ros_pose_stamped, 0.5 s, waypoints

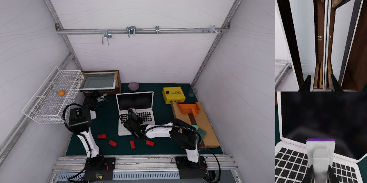R 309 80 112, 93 10 -36, 21 -94 28, 20. L 520 406 160, 100 2 2, 2 1 -100, 32. Camera -134 52 890, 66 0 -75, -1 -100 0
right_pose: {position: {x: 0.3095, y: 0.0800, z: 0.1118}, orientation: {x: 0.806, y: 0.170, z: 0.565, w: 0.057}}
right_gripper: {position: 0.0200}
left_pose: {position: {x: 0.5195, y: 0.4060, z: 0.1603}, orientation: {x: -0.498, y: 0.490, z: -0.499, w: 0.513}}
left_gripper: {position: 0.0319}

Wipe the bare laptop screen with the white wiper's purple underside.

right_pose: {position: {x: 0.2580, y: -0.0827, z: 0.1124}, orientation: {x: 0.806, y: 0.433, z: 0.369, w: 0.166}}
right_gripper: {position: 0.0000}
left_pose: {position: {x: 0.5494, y: 0.4083, z: 0.1547}, orientation: {x: -0.508, y: 0.490, z: -0.494, w: 0.508}}
left_gripper: {position: 0.0235}
